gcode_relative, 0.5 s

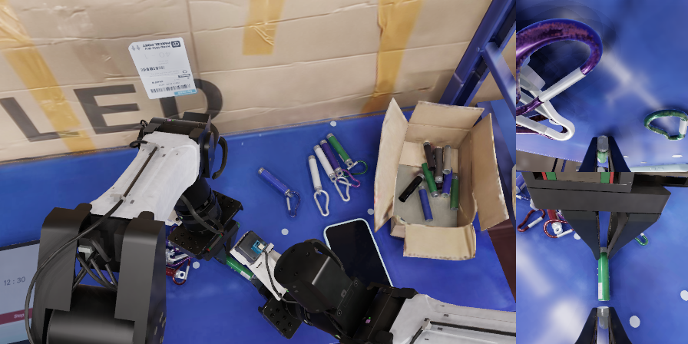R 257 20 31, 52 47 -71, 66 -75 0, 12. L 313 69 15, -31 -20 -93, 67 -74 -7, 11. Camera 56 65 748, 47 -9 -88, -20 -98 0

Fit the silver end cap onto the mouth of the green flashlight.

T1 G91 G1 X-1.9 Y-1.7 Z-9.8 A-1.2 B1.2 C0.0 S9.3
T2 G91 G1 X0.0 Y0.0 Z0.0 A0.0 B0.0 C0.0 S0.0
